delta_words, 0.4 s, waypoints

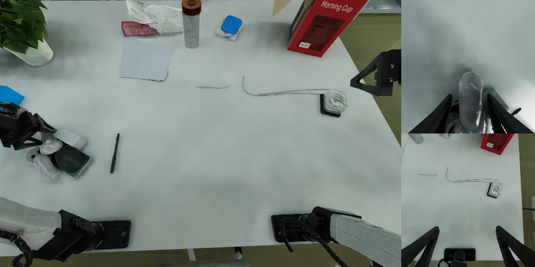R 354 242 222, -1 86 51, 100 -2 5, 94. L -527 528 221, 16 98 13, 74 -21 64, 59. Camera 559, 1 91 41, 100 -1 0

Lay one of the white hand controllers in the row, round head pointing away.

R right 0 L right 0 close 38
